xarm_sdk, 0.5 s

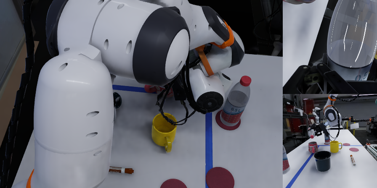R 644 -250 170, 90 2 -43, 40 31 86, 67. Camera -124 -132 938, 60 6 -80, 10 -99 0
arm.set_servo_cartesian([644.5, -250.1, 169.8, 116.2, 15.6, 99.1])
arm.set_gripper_position(646)

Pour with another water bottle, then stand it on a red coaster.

arm.set_servo_cartesian([647.6, -256.4, 166.6, 116.5, 16.6, 98.6])
arm.set_gripper_position(261)
